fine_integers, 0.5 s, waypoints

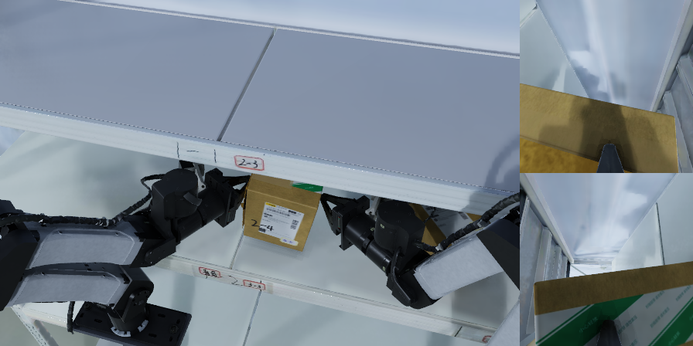R 270 -1 163, 66 74 -11, 0 -14 -99, 0. L 264 155 177, 88 -46 -13, 7 -14 99, 0. Camera -338 -34 828, 68 19 -71, 26 -97 0
26960,-82,16251,-16307,5335,-6233,0,26376,15502,17736,15657,8528,8676,0

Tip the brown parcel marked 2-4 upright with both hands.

25378,8475,18518,-15735,4673,-5662,0,24183,20985,17634,16130,8239,8128,0
